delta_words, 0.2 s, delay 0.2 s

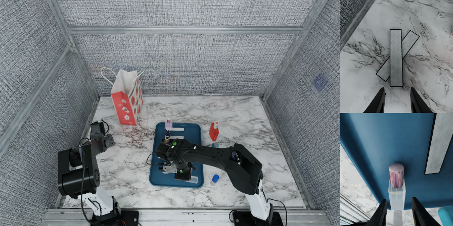R 69 848 301, 21 98 -3, 18 0 98, 36. L -368 859 491, -27 81 52, 88 -1 47, 37. Camera 896, -1 78 63, 100 1 0

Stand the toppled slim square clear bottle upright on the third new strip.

R right 1 near 2 tipaway 0 close 1 L right 0 tipaway 0 close 1
